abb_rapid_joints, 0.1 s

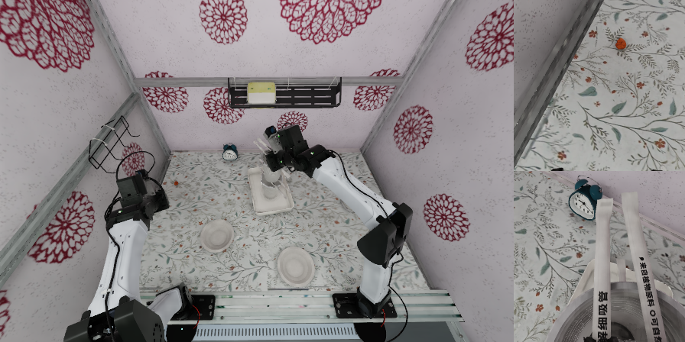R joints 34 113 115 -42 1 2, 455 5 265, 65 40 -65, 54 -84 1, 9. L joints 21 68 56 -35 0 0, 314 426 195, 65 25 -72, 36 -93 0, 47. Camera -54 60 800, 64 -1 -77, -1 -100 0
T_ROB_R: MoveAbsJ [34.3,113.3,114.6,-42.0,1.0,1.6], vmax, fine, tool0;
T_ROB_R: g_MoveTo 8.9;
T_ROB_L: MoveAbsJ [21.2,68.0,55.5,-34.5,-0.4,0.2], vmax, fine, tool0;
T_ROB_L: g_MoveTo 47.2;

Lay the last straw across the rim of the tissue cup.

T_ROB_R: MoveAbsJ [34.3,110.9,111.9,-39.9,0.7,1.4], vmax, fine, tool0;
T_ROB_R: g_MoveTo 5.7;
T_ROB_L: g_MoveTo 46.6;
